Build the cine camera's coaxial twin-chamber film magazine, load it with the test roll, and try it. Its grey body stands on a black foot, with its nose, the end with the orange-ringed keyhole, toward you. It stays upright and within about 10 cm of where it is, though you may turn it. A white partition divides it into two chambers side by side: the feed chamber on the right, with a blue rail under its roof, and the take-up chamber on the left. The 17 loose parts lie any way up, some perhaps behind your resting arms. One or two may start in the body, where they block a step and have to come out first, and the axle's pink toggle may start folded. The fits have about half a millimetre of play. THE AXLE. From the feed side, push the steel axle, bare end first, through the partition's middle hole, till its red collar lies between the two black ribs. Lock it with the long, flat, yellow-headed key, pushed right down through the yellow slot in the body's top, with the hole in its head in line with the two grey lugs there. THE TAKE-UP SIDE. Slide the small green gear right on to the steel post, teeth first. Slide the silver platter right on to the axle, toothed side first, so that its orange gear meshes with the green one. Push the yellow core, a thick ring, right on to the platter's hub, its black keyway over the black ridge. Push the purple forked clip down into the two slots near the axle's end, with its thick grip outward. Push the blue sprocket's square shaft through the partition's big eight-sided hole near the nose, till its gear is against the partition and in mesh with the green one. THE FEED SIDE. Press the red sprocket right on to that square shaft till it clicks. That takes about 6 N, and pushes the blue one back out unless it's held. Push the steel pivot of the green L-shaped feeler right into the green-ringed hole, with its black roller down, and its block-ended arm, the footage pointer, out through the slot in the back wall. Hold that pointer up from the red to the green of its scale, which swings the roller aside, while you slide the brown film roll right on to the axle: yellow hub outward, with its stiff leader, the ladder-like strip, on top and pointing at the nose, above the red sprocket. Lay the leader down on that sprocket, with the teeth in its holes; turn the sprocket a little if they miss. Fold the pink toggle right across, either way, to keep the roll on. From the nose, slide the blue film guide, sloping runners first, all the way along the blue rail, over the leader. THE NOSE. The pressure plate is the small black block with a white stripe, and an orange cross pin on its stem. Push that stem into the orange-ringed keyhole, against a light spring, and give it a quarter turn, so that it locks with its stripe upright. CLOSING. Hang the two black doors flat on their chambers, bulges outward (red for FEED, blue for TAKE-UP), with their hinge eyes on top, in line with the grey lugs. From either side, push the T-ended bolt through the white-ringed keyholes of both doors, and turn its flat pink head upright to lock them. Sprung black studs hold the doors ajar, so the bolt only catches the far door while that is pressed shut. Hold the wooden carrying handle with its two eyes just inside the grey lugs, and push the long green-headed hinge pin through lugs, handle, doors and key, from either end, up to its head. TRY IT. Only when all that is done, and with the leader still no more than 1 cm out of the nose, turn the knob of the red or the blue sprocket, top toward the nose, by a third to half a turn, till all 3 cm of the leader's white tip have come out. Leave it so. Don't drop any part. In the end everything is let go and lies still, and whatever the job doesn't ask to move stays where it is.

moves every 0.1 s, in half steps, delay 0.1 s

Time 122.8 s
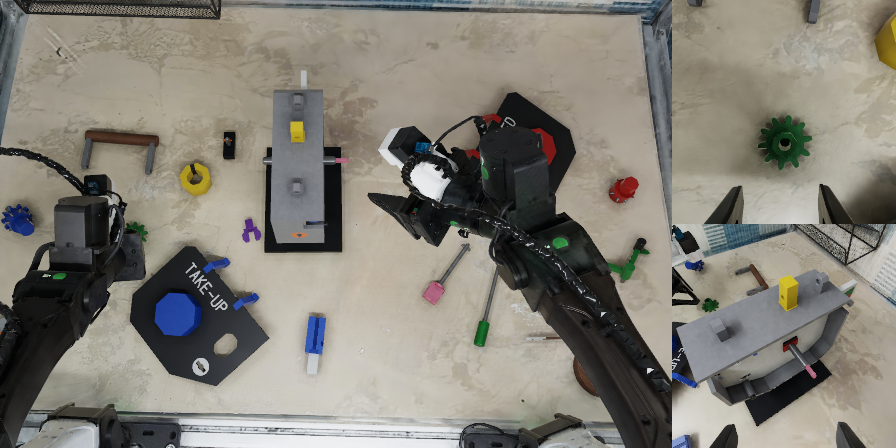C572 R515691322428551547553497585057 L419740314494587549600502509040

L502494501
L502496501
hold
hold
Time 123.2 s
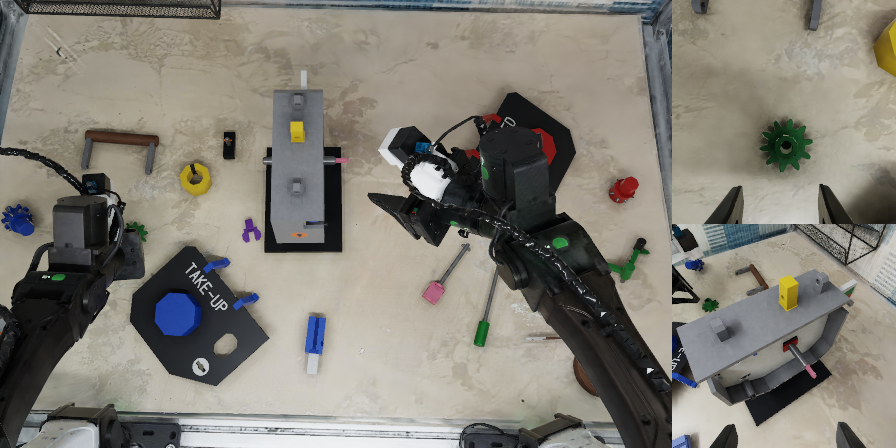C572 R515691322428551547553497585057 L419739315494586550600502509040

hold
L504516509496502499500
L504528518495502497500
L503530519495502497500
L503526521
L502516525
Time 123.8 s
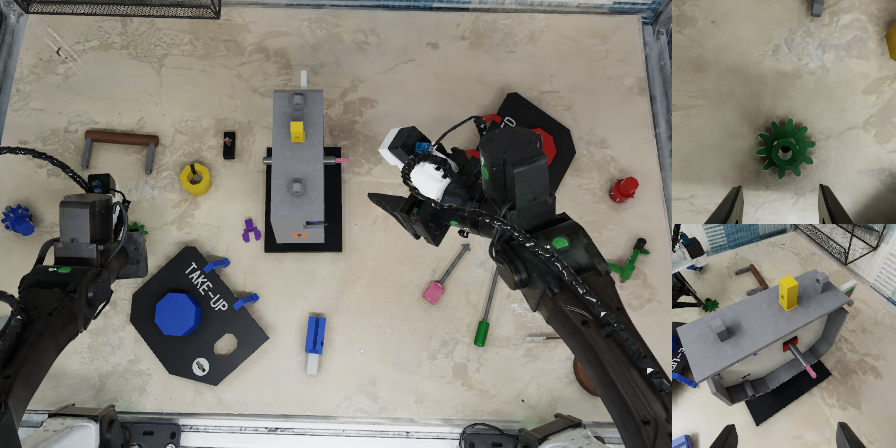C572 R515691322428551547553497585057 L419744316494588547600502509040

L502516525501502496500
L500518523
L501514521
L501510521
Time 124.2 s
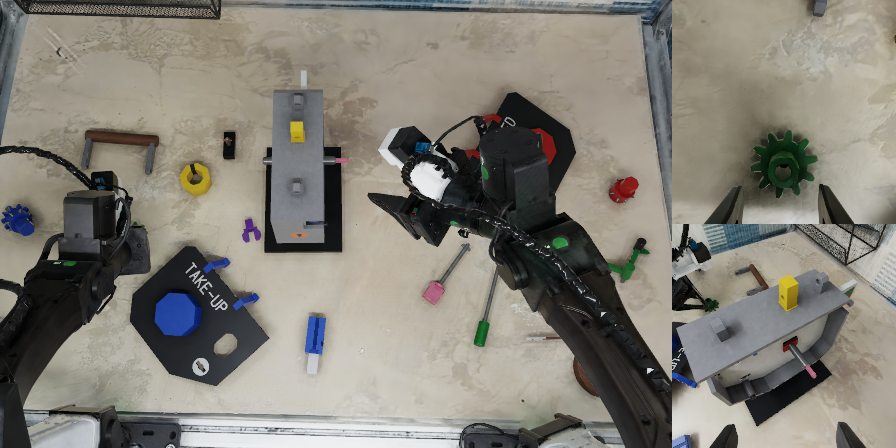C572 R515691322428551547553497585057 L419747317494589546600502509040

L501510521
L500512523
L499510518
L500504515
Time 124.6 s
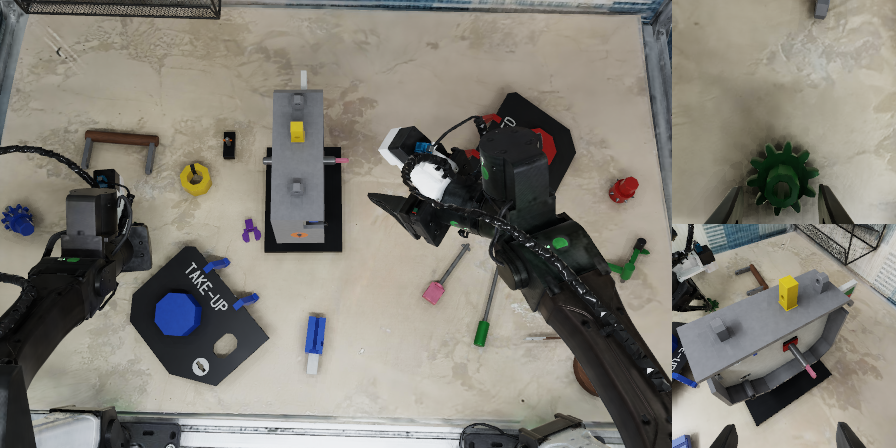C572 R515691322428551547553497585057 L419749319495588546600501509040

L501498511
L501500511
L500500508
L500500508
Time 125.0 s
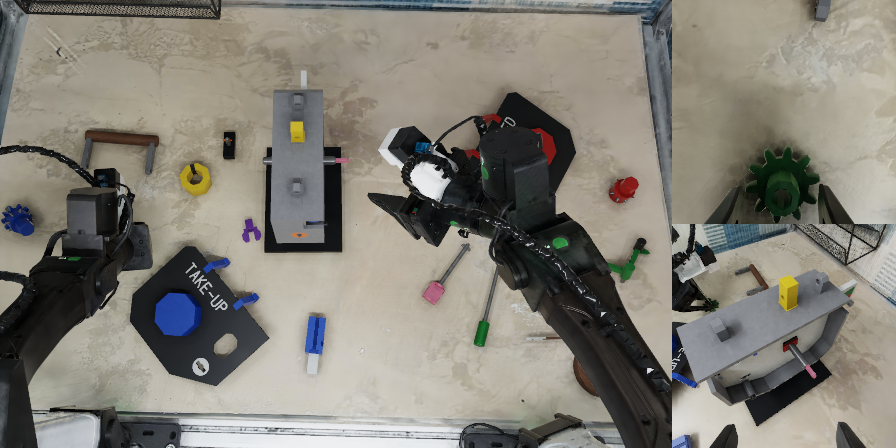C572 R515691322428551547553497585057 L419749320495588547600501509040

L500500506
L502498507
L500498506
L501498504
